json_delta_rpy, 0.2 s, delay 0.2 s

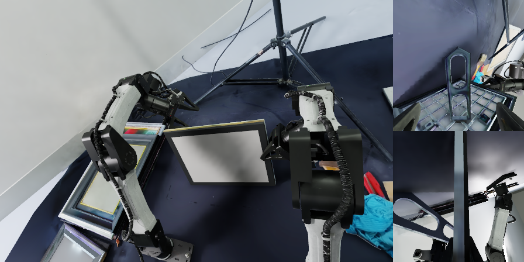R 310 -80 135, -27 77 -58, -95 -10 31, 15. L 416 181 188, 6 -72 -69, 29 -65 70, 93. Camera 2 -207 746, 48 47 -74, 25 -88 -39

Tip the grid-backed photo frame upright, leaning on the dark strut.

{"right": {"rotation": {"roll": -0.1, "pitch": 0.1, "yaw": 0.1}, "grip": 0.00}, "left": {"position": {"x": 0.0, "y": -0.3, "z": 0.2}, "rotation": {"roll": 0.1, "pitch": 0.1, "yaw": 0.2}, "grip": 1.00}}
